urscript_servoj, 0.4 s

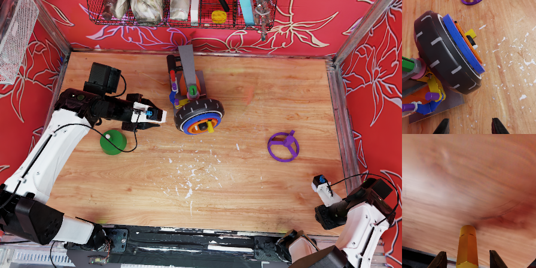R joints -47 67 38 -62 0 -68, 106 -421 47, 0 1 -100, 34 -94 -1, 40. L joints -14 94 87 -57 38 81, 342 112 221, 19 -68 -71, -93 11 -35, 37. Camera 24 -38 890, 38 2 -93, 5 -100 -1
servoj([-0.8274, 1.1619, 0.6677, -1.0813, -0.0045, -1.1934]) # right
rq_move(144) # right
servoj([-0.2438, 1.6424, 1.5122, -0.9903, 0.6631, 1.4217]) # left
rq_move(155) # left

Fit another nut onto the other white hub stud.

servoj([-0.8274, 1.1619, 0.6668, -1.0762, -0.0045, -1.1921]) # right
rq_move(255) # right
rq_move(154) # left
